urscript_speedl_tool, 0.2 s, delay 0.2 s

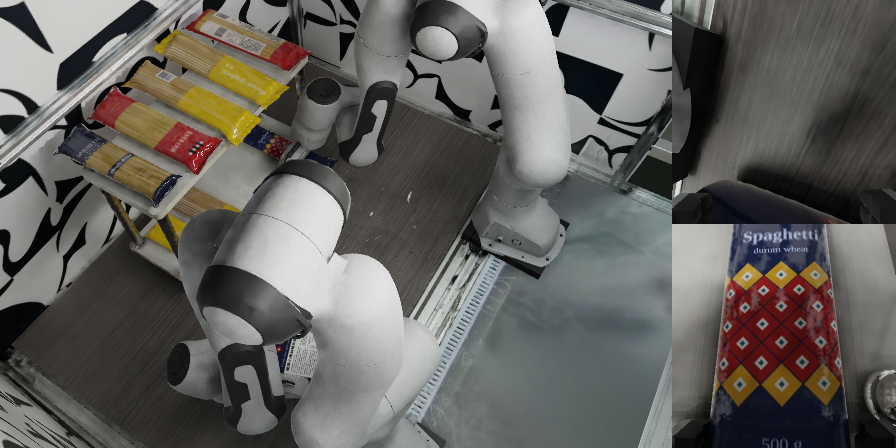R -112 1100 901, -25 95 16, 53 0 85, 72. L -138 1127 314, 49 87 8, -87 48 14, 77. Camera 1177, -2 84 54, 100 2 0

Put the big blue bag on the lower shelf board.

speedl(in_tool([-0.014, 0.009, -0.087, 0.00, -0.06, -0.14]), a=5) # right
rq_move(1) # right
speedl(in_tool([-0.042, 0.008, 0.008, 0.00, 0.02, 0.01]), a=5) # left
rq_move(0) # left
